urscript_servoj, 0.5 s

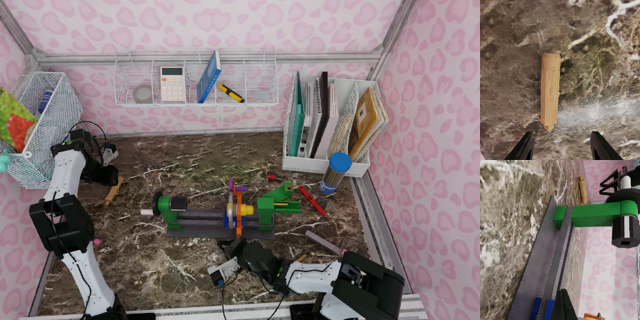R joints 59 80 19 38 7 -77, 208 0 96, 57 72 -39, 38 19 90, 0. L joints 14 126 114 -69 5 27, 457 402 96, 16 -5 -99, -24 -97 1, 52. Camera -88 -45 979, 57 -3 -82, -5 -100 0
servoj([1.0258, 1.4016, 0.3298, 0.6716, 0.1235, -1.3442]) # right
rq_move(255) # right
servoj([0.2420, 2.2052, 1.9894, -1.1980, 0.0876, 0.4705]) # left
rq_move(114) # left

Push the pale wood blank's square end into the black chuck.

servoj([0.2700, 2.2677, 1.9472, -1.0796, 0.1054, 0.5422]) # left
